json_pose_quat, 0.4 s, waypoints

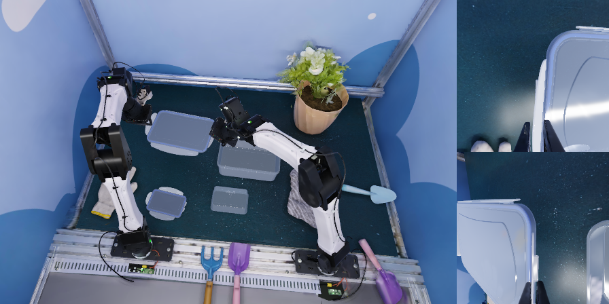R 390 104 148, 35 56 -75, -11 -77 -63, 2. L 424 357 143, 19 -21 -96, -13 -97 19, 9. Camera -192 21 987, 52 2 -85, 8 -100 2
{"right": {"position": [0.390, 0.104, 0.148], "rotation": [0.320, -0.929, 0.109, -0.149], "gripper": 0.002}, "left": {"position": [0.424, 0.357, 0.143], "rotation": [0.103, 0.988, -0.056, 0.102], "gripper": 0.009}}

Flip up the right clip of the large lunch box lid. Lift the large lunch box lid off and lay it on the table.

{"right": {"position": [0.402, 0.200, 0.103], "rotation": [0.350, -0.916, 0.135, -0.141], "gripper": 0.000}, "left": {"position": [0.433, 0.447, 0.107], "rotation": [0.095, 0.989, -0.092, 0.064], "gripper": 0.000}}
